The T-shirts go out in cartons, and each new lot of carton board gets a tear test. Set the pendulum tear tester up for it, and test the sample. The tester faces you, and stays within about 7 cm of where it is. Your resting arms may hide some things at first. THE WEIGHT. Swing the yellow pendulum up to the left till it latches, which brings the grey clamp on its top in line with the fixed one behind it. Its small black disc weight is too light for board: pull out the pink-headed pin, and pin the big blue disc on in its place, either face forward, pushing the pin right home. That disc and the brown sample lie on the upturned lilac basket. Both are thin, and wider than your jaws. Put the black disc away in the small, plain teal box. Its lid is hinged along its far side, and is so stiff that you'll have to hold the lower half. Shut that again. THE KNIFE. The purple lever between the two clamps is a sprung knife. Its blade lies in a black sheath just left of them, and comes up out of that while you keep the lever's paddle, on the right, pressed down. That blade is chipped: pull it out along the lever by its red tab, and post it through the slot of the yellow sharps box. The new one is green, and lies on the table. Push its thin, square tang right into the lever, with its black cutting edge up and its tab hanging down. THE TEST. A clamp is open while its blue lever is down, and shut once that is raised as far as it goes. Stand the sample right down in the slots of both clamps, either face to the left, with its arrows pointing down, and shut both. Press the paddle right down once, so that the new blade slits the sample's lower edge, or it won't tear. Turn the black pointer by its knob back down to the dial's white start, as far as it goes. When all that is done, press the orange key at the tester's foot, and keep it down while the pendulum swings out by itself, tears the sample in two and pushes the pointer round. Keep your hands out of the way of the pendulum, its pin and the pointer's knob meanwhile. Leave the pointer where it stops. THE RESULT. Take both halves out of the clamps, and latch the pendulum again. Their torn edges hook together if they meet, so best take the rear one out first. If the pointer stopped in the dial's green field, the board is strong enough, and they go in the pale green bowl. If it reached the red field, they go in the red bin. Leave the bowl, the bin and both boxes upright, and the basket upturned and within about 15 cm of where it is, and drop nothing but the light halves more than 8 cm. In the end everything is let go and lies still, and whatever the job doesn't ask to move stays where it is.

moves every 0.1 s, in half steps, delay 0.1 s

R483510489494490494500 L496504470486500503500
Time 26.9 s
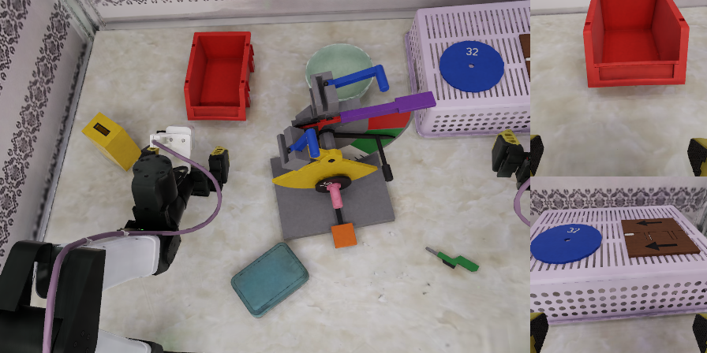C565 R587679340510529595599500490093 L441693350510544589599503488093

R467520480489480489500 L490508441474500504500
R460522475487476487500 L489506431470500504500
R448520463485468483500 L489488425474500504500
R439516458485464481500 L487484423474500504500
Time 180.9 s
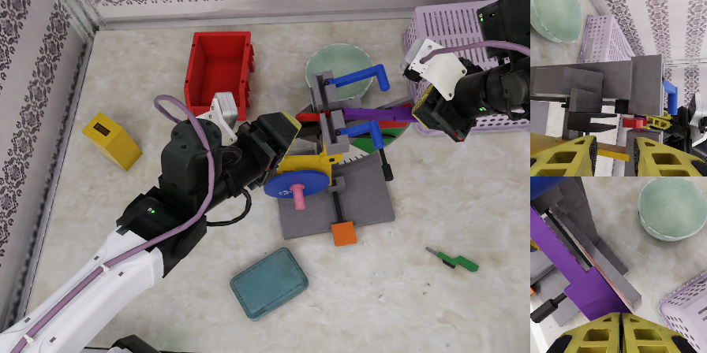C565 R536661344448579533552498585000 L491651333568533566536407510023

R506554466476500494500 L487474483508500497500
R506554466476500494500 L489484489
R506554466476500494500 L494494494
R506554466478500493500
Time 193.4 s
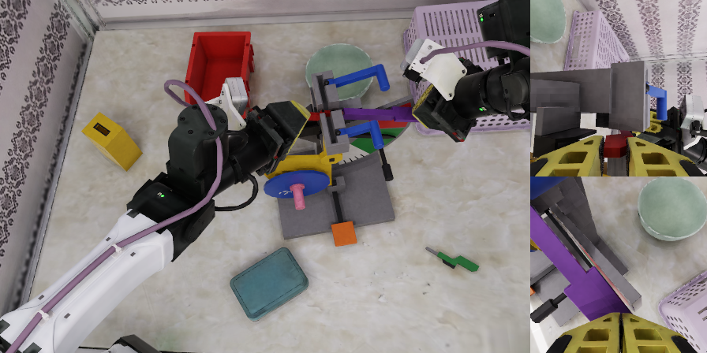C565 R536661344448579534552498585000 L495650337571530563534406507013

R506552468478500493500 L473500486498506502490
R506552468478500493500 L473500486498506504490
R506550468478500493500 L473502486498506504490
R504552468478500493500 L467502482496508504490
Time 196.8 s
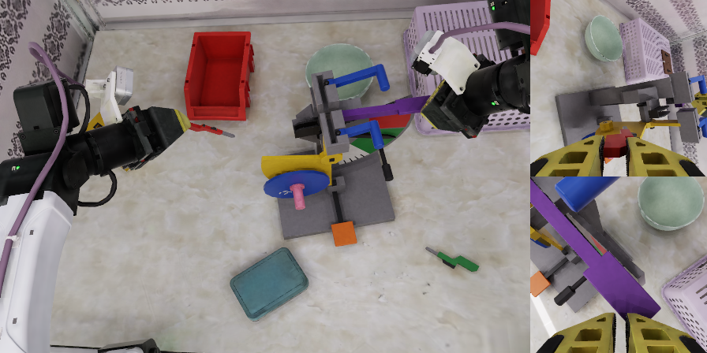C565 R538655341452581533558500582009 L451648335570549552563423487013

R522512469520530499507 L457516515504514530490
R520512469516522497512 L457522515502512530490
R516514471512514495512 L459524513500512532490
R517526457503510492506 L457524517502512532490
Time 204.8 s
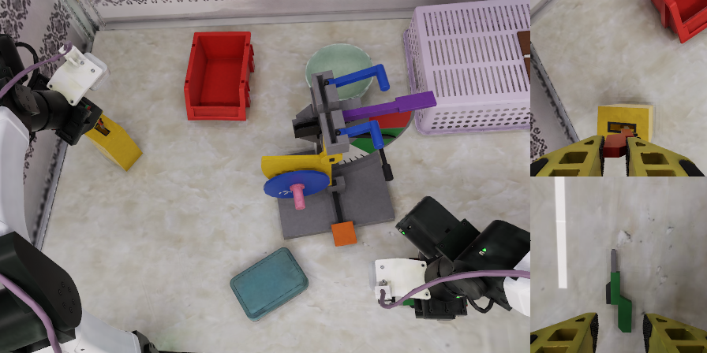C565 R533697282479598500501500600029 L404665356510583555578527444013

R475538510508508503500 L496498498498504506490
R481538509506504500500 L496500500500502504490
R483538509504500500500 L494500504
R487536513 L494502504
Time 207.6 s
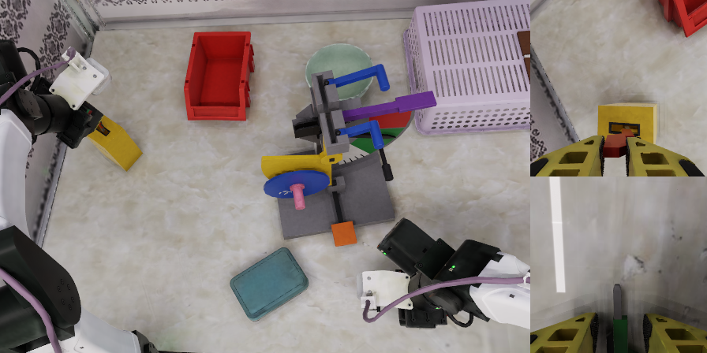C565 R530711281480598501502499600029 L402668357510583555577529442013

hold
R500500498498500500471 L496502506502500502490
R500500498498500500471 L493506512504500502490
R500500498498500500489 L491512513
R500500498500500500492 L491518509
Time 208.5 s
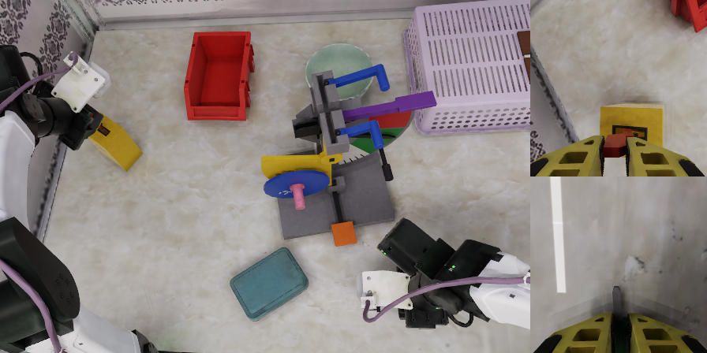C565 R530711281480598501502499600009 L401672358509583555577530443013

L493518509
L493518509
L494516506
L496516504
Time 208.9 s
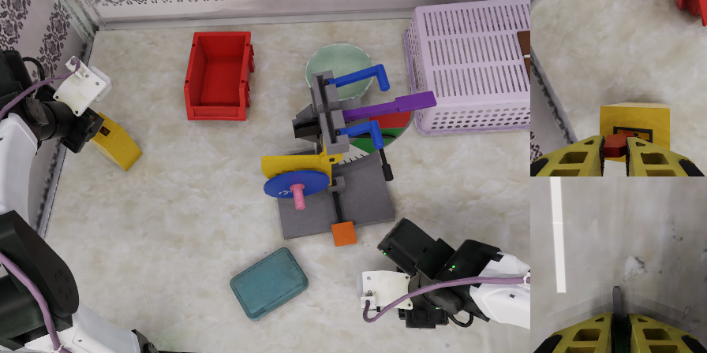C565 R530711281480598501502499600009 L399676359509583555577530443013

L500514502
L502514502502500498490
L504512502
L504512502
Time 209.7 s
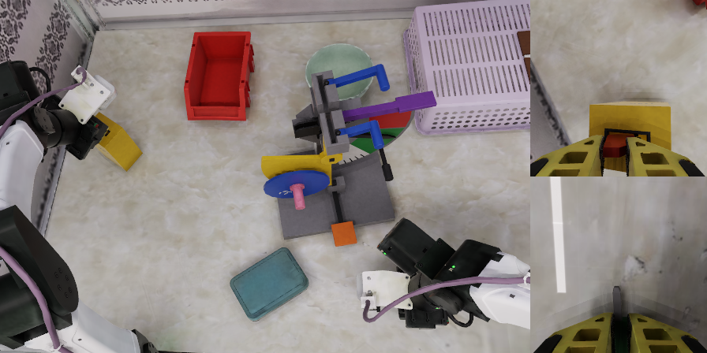C565 R530711281480598501502499600008 L399681358509583555577530443013

L504504498
L504502498
L504502498
L504502498
L504502498
L504502498
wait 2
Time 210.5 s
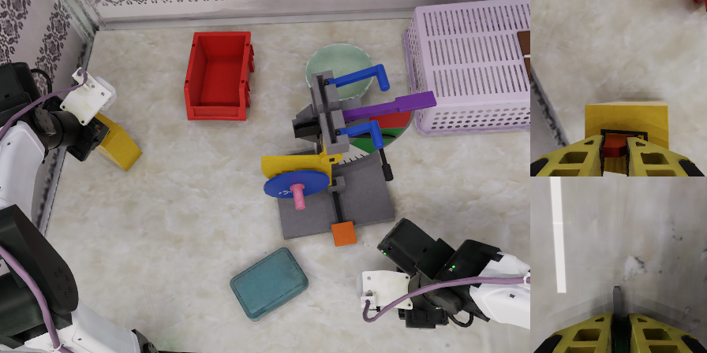C565 R530711281480598501502499600008 L399682358509583554577529443013

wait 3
R517480485491500493492 L502498500500500498515
R532460470485500487492 L502498500500500498515
R517438479488506497492 L502498500500500498513
R490420497493512510492
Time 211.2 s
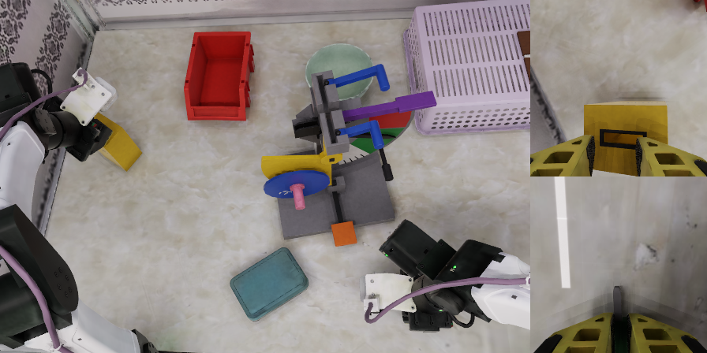C565 R533710279484599497502503600008 L399682358509583554577529443026

R460412525502522530492 L507488486494502496500
R446414536503528540492 L510480471490502495500
R456434529502524534492 L510478471492504495500
R454432531502526538492 L507456478
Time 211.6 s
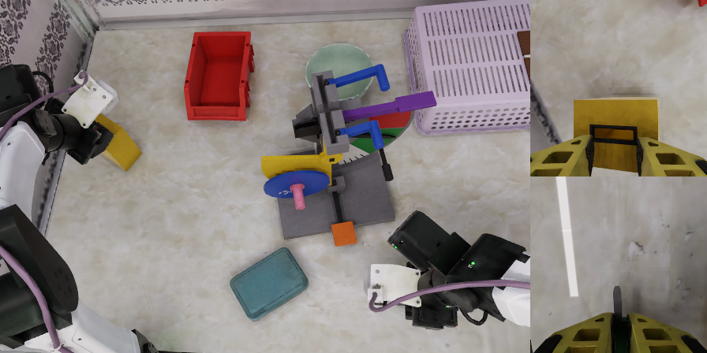C565 R531702280476597499512504599008 L400683355510586551577525442027

R448426539505528544492 L499434484
R458432539506522538492 L495426490506502502500
R464444534508514530492 L492424497510502503500
R472456526509504519492 L494434498512502503500
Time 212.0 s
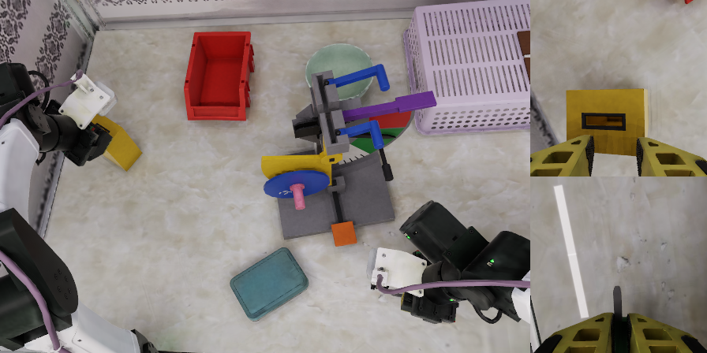C565 R529697282466594502524507597008 L400680353512587548578522441027

R475460524509502515492 L494442498510502503500
R477460524511500515492 L492444501510500505500
R480460525511500515492 L490440503512500505500
R482460525513500513492 L490438505512500505500
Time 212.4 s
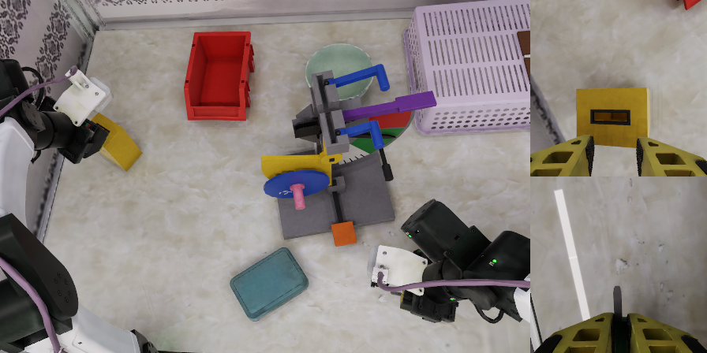C565 R529697282465594502525507597008 L400678353512586549578523442027

R482460525511498513492 L490442503512500505500
R481462523511498513492 L492448503510502505500
R481464523511498513492 L494454498510502505500
R479462521511498513492 L496454500510502505500
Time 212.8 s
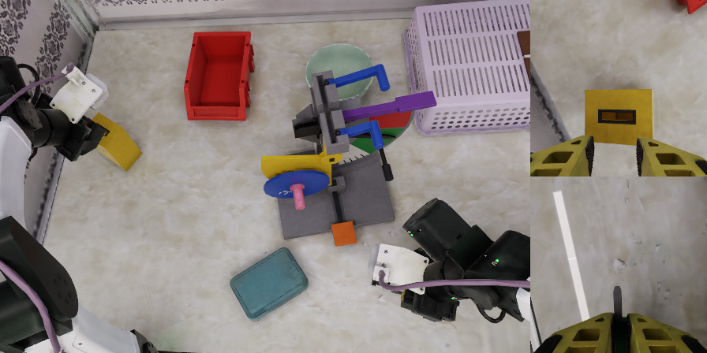C565 R529696283465594503526506596008 L399676354511586551578524442027

R479464521511498513492 L496454500510502505500
R479466519509498511492 L494456500510502505500
R483474515507498510492 L494460500508502503500
R489486509504498506492 L496474500
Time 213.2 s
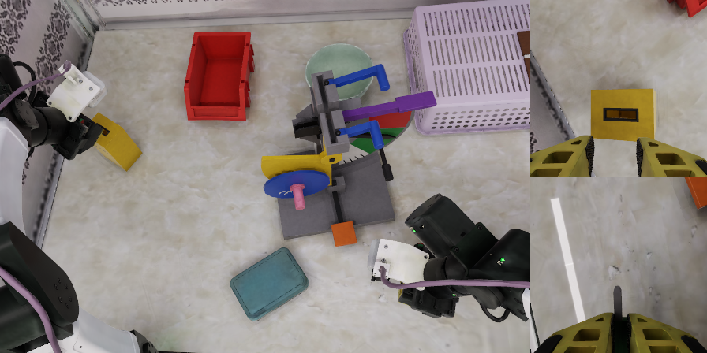C565 R528693285462592506526504597008 L399672354510584553577527443027

R494494502 L500492500
R496498502 L504504498
L504506500
L502504500
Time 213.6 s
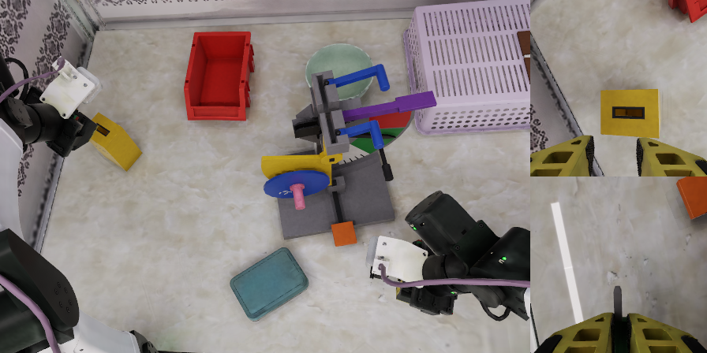C565 R527692285460591507525504597008 L399669354509583554577529443027

L502504500
L500504502
L500504502
L500504502
L500504500
hold
L500504500
L500504500
L500504500
L500504500
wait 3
R490486505497510512492 L521500491497494484500
R479472511496522524492 L543498479494488468500
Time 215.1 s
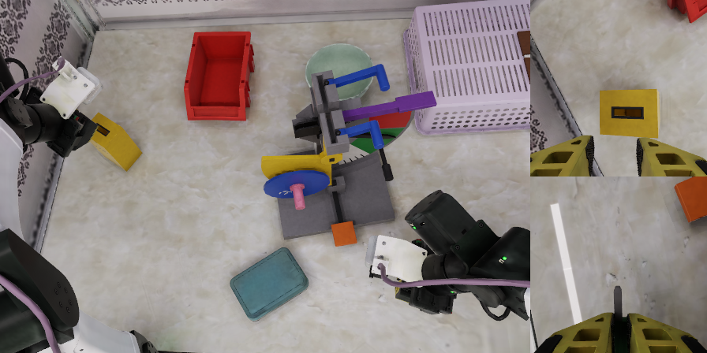C565 R527692286459591507525503597008 L399669354510583554577528443027

R473458520494532534492 L562492470491482454500
R473450524494538538492 L573486459490480447500
R478450526492542539493 L581478453490478443500
R482454525490544539493 L587472452492478440500
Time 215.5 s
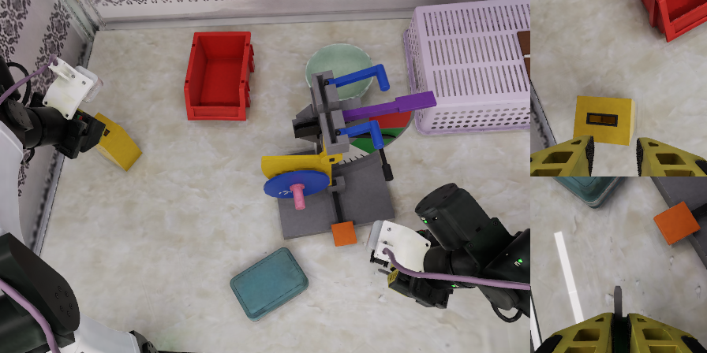C565 R523685289448584513536507593008 L405669351521582554585512448027

R484456527489546539493 L589468456492480440500
R486458527489546541493 L587470458492480440500
R490464529491548541493 L586470460492482442500
R492466531490548539493 L584470460494482442500
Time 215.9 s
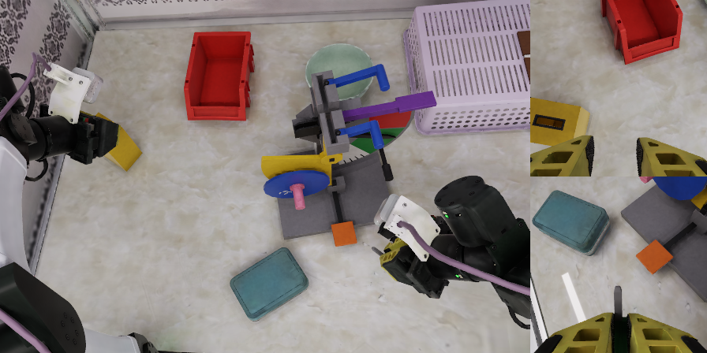C565 R520675293436573525551516585008 L416664346536575555590488457027

R492462535493550541493 L582468463494482442500
R495458540493552541493 L580466467496482444500
R497460542495552540493 L576462471498480444500
R497458542497552540493 L576462473498480444500
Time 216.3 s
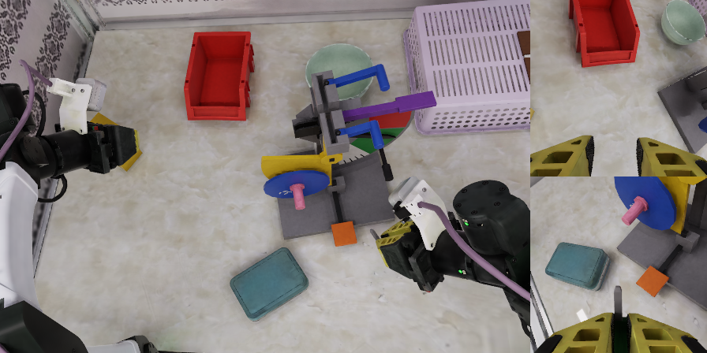C565 R519668297429560537562530572008 L427661339549566556587463467027

R499458542497552540493 L575460475500480444500
R499456542499554542493 L571458477500480444500
R499454542499554542493 L569456477500480444500
R503454544499554544493 L567454480500480444500
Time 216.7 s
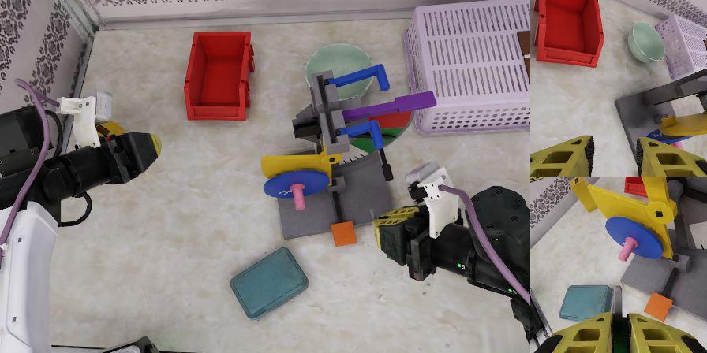C565 R518660301428548550569543558008 L438657333559553561578441477027

R505452544499554544493 L563454482500478444500
R509452544501556546493 L559452484500474446500
R509452542501556546493 L553454485502474446500
R511452541501556546493 L549454487503472448500
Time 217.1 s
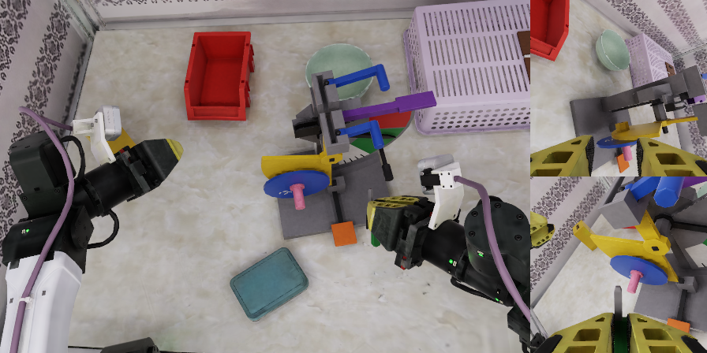C565 R516653305432535564570556544008 L449653328565539565561422485027

R513454543501556546493 L540456491503466450500
R513456543499556546493 L536456494503464450500
R511456543499554546493 L530456494505460448500
R511450541501554546493 L524456496505456448500
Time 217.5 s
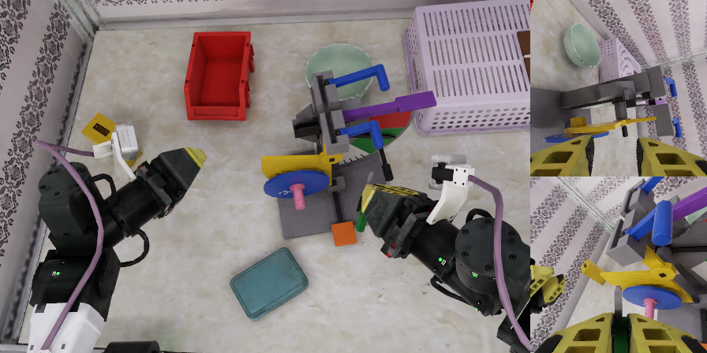C565 R515647308441524577566569529008 L459650322567525570542410492027

R511440539503554548493 L518456499506454445500
R508430538505554550493 L512452501508450445500
R510430535503554552493 L506450500510450443500
R512434535503554550493 L502444498512448439500
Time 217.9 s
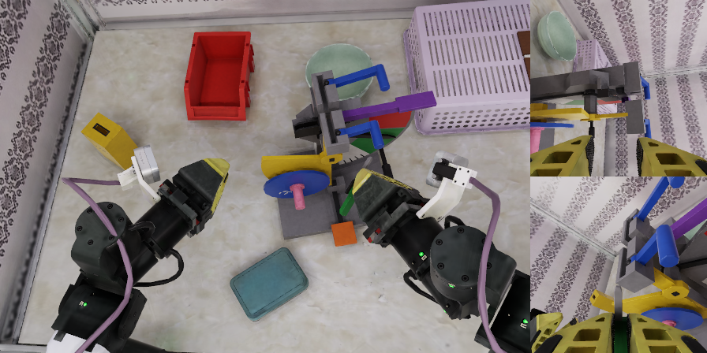C565 R513642311454516587558580516008 L468648317564513576522403498027

R512440533501554548493 L502440494512450439500
R512446531501552548493 L501438490512454437500
R495460522500536534493 L499436488512456433500
R481476515501520518493 L499436486509458429500
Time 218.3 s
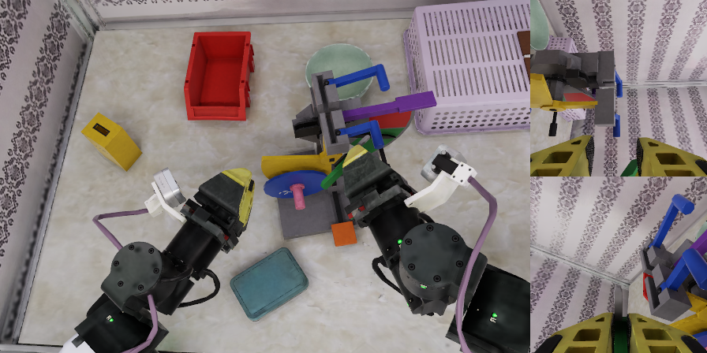C565 R511633315469508595544589507008 L477643311557498582500400497027

R487488509501512510493 L501444484505462429500
R496498506500510506493 L501446482503464428500
R506500504500510506493 L497446478499464424500
R506500504500510506493 L496450474497466422500
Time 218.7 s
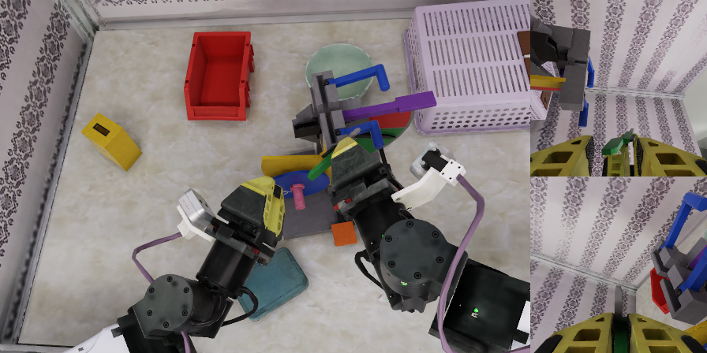C565 R508631316471507596541591505008 L486639306549485586477403496027

R504500504500510506493 L497462480498474442500
R504500504500508506493 L493468488499482460500
R504500504500508504493 L490468493500488474500
R504500504500506504493 L499476492501492484500
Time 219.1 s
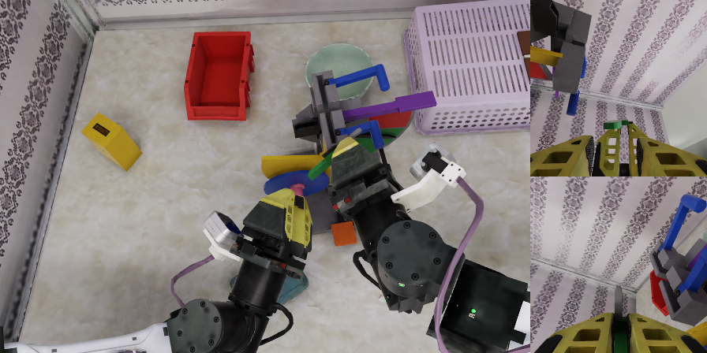C565 R509631316474507596540591504008 L491639303540479589462408496027

L504482494501494490500
L504490498502496496500
L502490498500498498500
L504492496500500500500
